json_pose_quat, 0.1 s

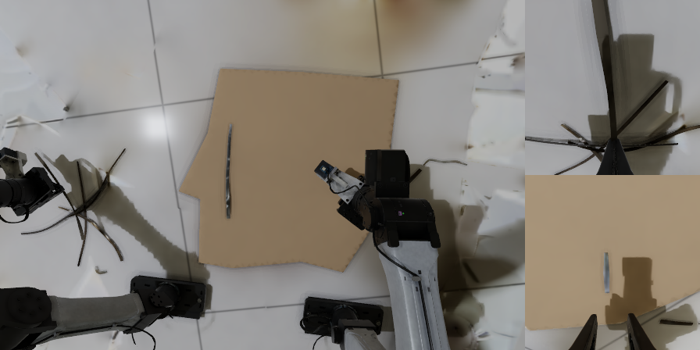R 325 -198 90, 0 1 -100, 85 -52 -1, 29. L 252 519 52, -6 -7 -100, 69 -72 1, 2. Camera 397 -13 746, -8 4 -100, 11 -99 -5
{"right": {"position": [0.325, -0.198, 0.090], "rotation": [0.004, -0.873, -0.489, 0.001], "gripper": 0.029}, "left": {"position": [0.252, 0.519, 0.052], "rotation": [0.022, 0.927, 0.372, -0.040], "gripper": 0.002}}

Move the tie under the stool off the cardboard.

{"right": {"rotation": [0.004, -0.872, -0.490, 0.001]}, "left": {"position": [0.259, 0.519, 0.081], "rotation": [0.005, 0.925, 0.379, -0.010], "gripper": 0.000}}
